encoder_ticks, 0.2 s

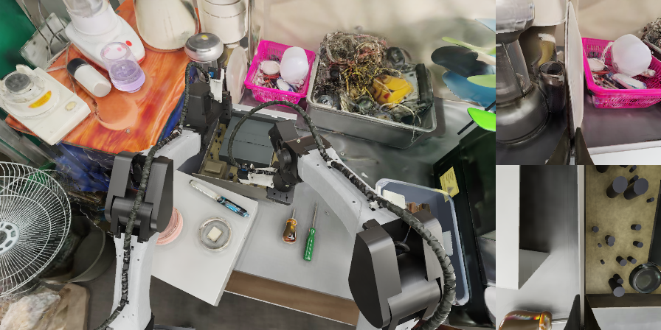R joints 23 117 91 -57 -10 -58, 371 -38 61, 4 21 -98, 99 -15 1, 2. L joints -6 140 104 20 10 -3, 680 125 117, 92 -27 -28, -26 -96 9, 6. Camera 84 9 699, 50 4 -86, 9 -100 1
2313,3375,3088,1395,1931,1392,2,1976,3645,3232,2278,2156,2015,6

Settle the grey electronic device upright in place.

2314,3371,3088,1387,1919,1392,0,1962,3639,3215,2298,2126,2074,0
